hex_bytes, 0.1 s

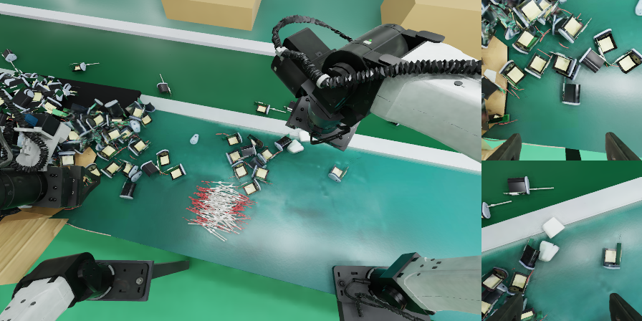R 167 384 250, 26 90 36, 85 -4 -52, 71. L -329 392 138, 5 90 44, 100 0 -10, 70. Camera 557, -1 91 41, 100 1 0

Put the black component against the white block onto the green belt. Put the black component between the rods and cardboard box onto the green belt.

79977D84C7C88008824AF78D8188737F57F68124E8
